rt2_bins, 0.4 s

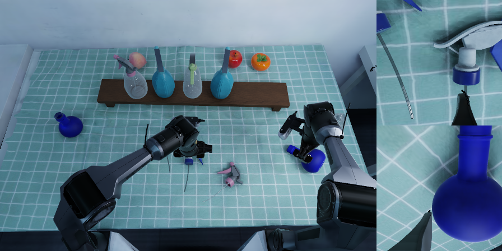R 287 -421 110, -9 -35 -93, 77 -61 16, 99. L 274 -15 101, 7 -6 -100, -9 -99 6, 46. Camera 22 -18 857, 43 1 -90, -1 -100 -2

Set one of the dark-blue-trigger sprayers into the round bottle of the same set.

0 128 128 128 128 128 128 0 128 128 128 128 129 128 139
